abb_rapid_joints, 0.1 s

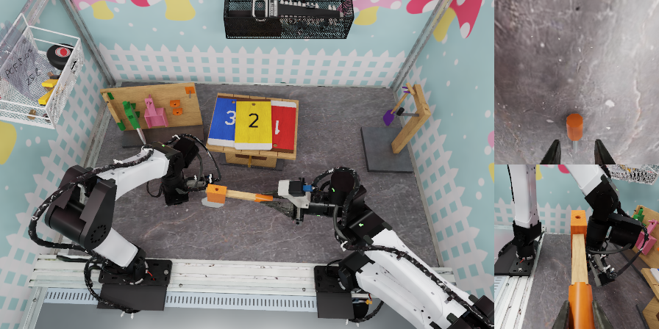R joints 35 41 24 6 -49 -17, 141 -54 250, 11 99 -13, 99 -9 13, 18. L joints -25 91 52 -54 -3 46, 219 212 40, -3 8 -100, -95 -32 1, 28. Camera -139 -19 922, 48 2 -87, 4 -100 0
T_ROB_R: MoveAbsJ [34.5,40.8,24.1,6.2,-48.6,-16.6], vmax, fine, tool0;
T_ROB_R: g_MoveTo 18.3;
T_ROB_L: MoveAbsJ [-25.3,90.8,51.6,-54.0,-3.2,46.1], vmax, fine, tool0;
T_ROB_L: g_MoveTo 27.7;

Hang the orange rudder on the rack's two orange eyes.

T_ROB_R: g_MoveTo 0.0;
T_ROB_L: MoveAbsJ [-21.1,83.7,55.5,-62.8,1.3,51.3], vmax, fine, tool0;
T_ROB_L: g_MoveTo 28.7;
